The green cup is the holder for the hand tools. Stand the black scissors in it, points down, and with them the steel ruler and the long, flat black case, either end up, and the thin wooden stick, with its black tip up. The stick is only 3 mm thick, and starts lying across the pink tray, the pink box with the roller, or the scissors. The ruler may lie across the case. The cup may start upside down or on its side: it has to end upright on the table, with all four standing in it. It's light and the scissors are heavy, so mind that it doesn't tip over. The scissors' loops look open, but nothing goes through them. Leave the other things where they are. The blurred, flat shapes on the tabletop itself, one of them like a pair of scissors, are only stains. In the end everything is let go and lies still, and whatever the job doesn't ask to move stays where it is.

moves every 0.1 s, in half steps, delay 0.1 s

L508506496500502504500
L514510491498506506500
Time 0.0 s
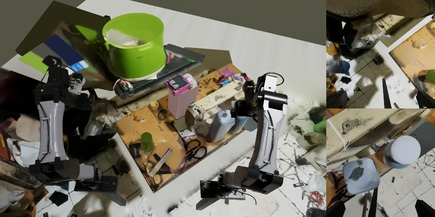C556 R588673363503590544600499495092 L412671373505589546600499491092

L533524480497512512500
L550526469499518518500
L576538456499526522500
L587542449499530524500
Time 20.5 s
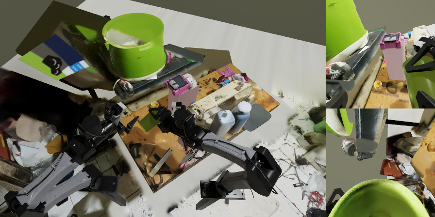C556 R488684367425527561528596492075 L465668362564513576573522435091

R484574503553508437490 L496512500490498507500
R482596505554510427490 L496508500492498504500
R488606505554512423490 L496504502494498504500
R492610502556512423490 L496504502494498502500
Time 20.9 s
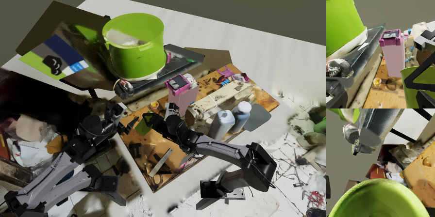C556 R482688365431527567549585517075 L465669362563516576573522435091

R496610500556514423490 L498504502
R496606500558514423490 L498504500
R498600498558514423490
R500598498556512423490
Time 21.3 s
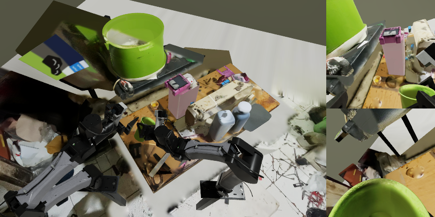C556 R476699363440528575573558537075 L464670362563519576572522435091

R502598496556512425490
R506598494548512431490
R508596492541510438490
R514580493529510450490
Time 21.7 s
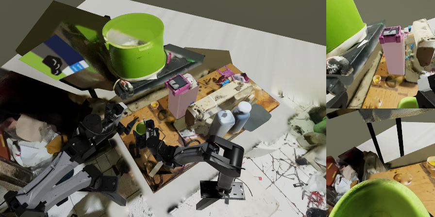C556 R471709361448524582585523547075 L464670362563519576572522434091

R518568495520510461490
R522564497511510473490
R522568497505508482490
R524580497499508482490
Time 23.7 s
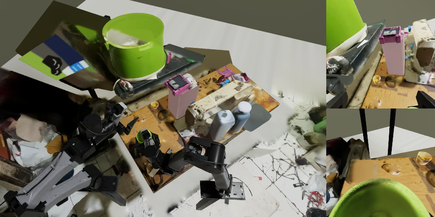C556 R473724360456525586589500546075 L464670362563519576573521435091

hold
hold
hold
hold
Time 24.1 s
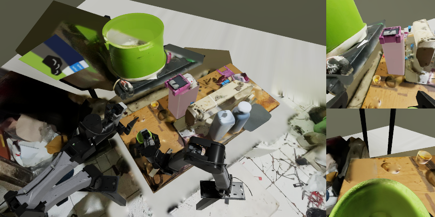C556 R473724360456526586589499546075 L464670362563519576573521435091

R498498500
R498498500500500504490
R498506500
R496514500502500506490
R496524500
R498532500
R500526498500500502490
R498516498
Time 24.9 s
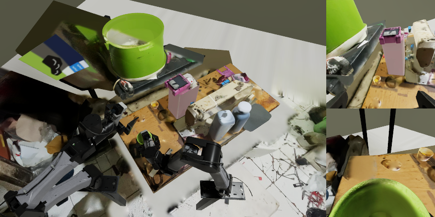C556 R474728360456526586589499546075 L464670362563519576573521435091

R496508498
R496508498
R498508498
R498508498
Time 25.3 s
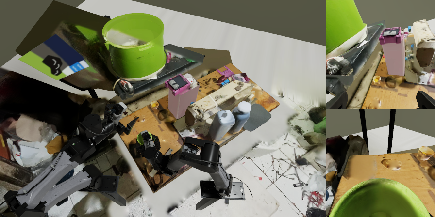C556 R473728360456525586589499545075 L464670362563519576573521435091

R498508498
R498506498
R500506498
R500506498
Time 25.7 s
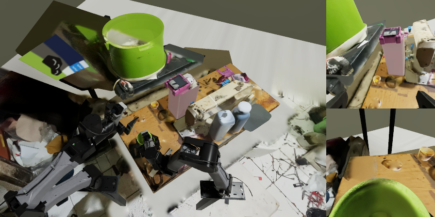C556 R473729360456524586589501545075 L464670362563519576573521435091

R500506498
R500506498
R500506498
R500506498
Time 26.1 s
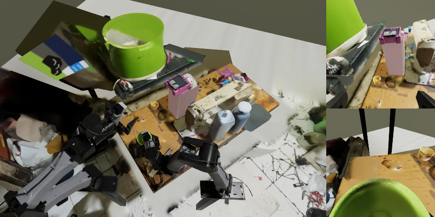C556 R473729360456524587589501545075 L464670362563519576573521435091

R502506498
R500506498
R502506498
R500506498500500496518
R500506498500500496518
R500506500500500496516
hold
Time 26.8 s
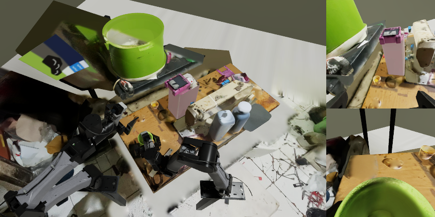C556 R473730359456525586589500546091 L464670362563519576573521435091

R502492506
R502492506
R502492504
R500492504
R500492504
R500492504
R500492502
R498492500
R498492500
R500492502
R500492502
R498492500
R498492500
R500492502
R500492502
R498492500
R504490496 L490512503492498504500
R510486493500500500500 L480522505482494509500
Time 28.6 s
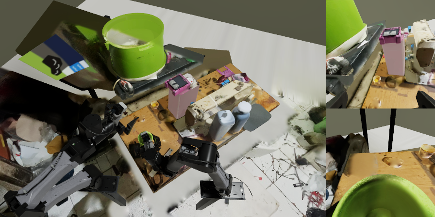C556 R473730359456525586589499546091 L464669362563519576573521435091

R519478485498502498500 L458530510469486514500
R531474476498502494500 L441542513455480518500
R538468462495500488500 L419554520439472521500
R539466452495498484500 L405564519429468524500
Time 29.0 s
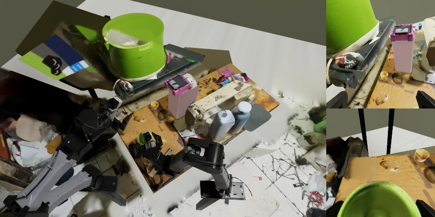C556 R476724358457525587589499545091 L456667366553526581579519442091

R539468452493496474500 L399562520423464522500
R542476458492494464500 L399560516423464520500
R548488469489494453500 L414554511431470516500
R553496477487492443500 L426550506439474511500
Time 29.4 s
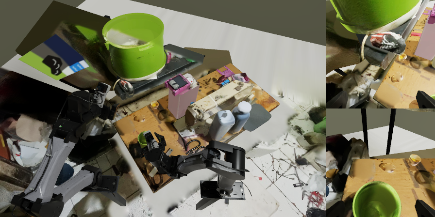C556 R480713351456528585588493547091 L439666375528552581590514459091

R559504485483496439500 L452546499450484507500
R562504491479500441500 L468532494464490504500
R574520494471510444500 L485530485474498501500
R586536495467520448500 L495532480478502501500
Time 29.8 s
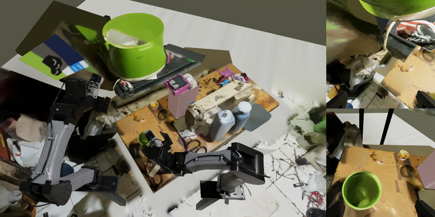C556 R488708349464542583584476549091 L430668380517565574594511469091

R598548497461528450500 L501532480482504501500
R606552496461534454500 L503530482482504501500
R608552496462538456500 L503528484484504501500
R606556496460538456500 L503528484484504501500
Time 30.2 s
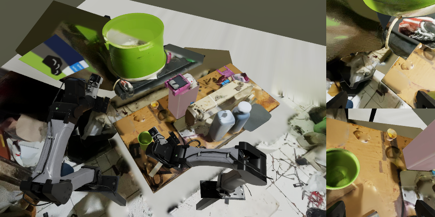C556 R500711350484559579583464543091 L429669379516567572595511469091

R602566498459538450500 L503524486486504499500
R600572501459534444500 L503516490490504499500
R597576507461530438476 L502508494
R595576513460528434476 L502502498
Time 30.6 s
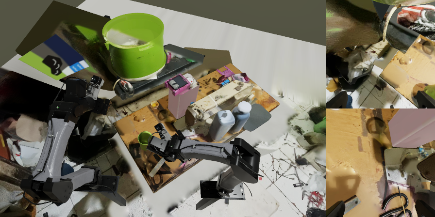C556 R512717352511571569581453535086 L430672378517572568594509467091

R591580519460524428463
R589582523460522426475
R581574520462518432462
R573564516467514438474
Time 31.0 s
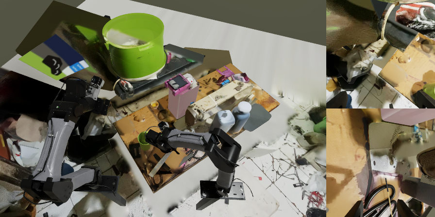C556 R523729358541573554569436534038 L430672377518572567594508466091

R557544511473510451487
R544532508480506461500
R536518500486504471500
R532510496489502475500
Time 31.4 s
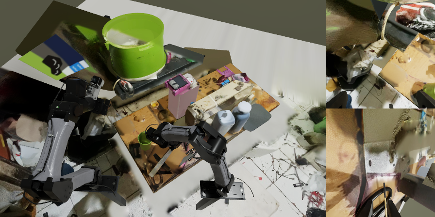C556 R528736361556571544560429538019 L430672377518572567594508467091

R528506492491502478500
R526506493491502478500
R526508493491502478500
R526508495491502478500
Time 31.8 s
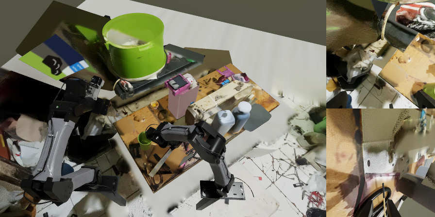C556 R529736362557570543558428538019 L430672377518572567594508467091

R524508493491502482500
R520500495495502488500
R510496497
R506498498
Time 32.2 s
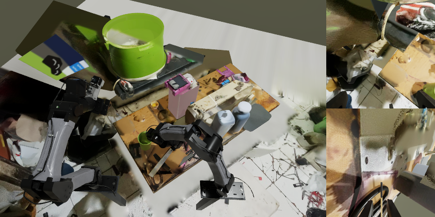C556 R531737361562567541553426541019 L430672377518572567594508467091

R504500498
R502502498
R500504498
R500504498
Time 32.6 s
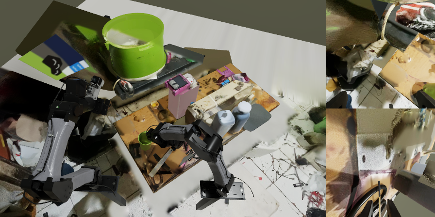C556 R532737361563566541552425540019 L430672377518572567594508467091

R500504498
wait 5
R502510504500498502500
R505516512
R513528519500496502500
R525538525
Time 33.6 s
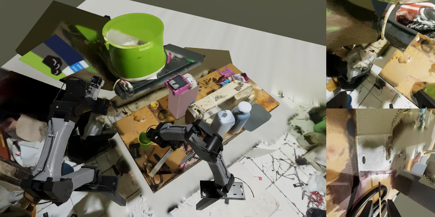C556 R532737362563566541553425540019 L430672377518572567594508467091

R531542520
R531538516
R517526513500494500500
R503514516502494504500
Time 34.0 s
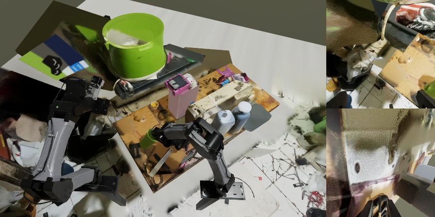C556 R538743363565566539552425541019 L430672377518572567594508467091

R499506512504496504500
R496504508504496504500
R496502508
R496502508
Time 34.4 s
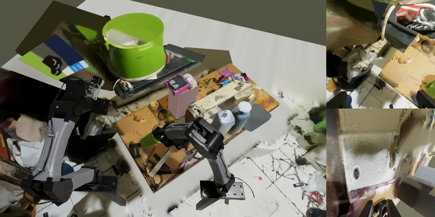C556 R539744364564566539552425541019 L430672377518572567594508467091

R496502506
R496502506
R496500506
R496498506
